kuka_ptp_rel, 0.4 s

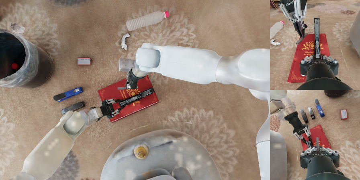R joints 7 67 -82 67 59 -32 -34, 422 -17 143, -18 37 -91, 92 -26 -28, 10. L joints 23 -53 59 -68 -27 -6 27, 358 25 66, 5 -71 -71, -100 -8 0, 31. Camera 333 -23 1120, 7 -3 -100, -31 -95 1

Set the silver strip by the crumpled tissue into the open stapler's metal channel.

R: PTP_REL {A1 1.72, A2 2.56, A3 -7.19, A4 2.53, A5 -9.39, A6 9.02, A7 -6.26}
R: GRIP(0.0)
L: GRIP(0.1)
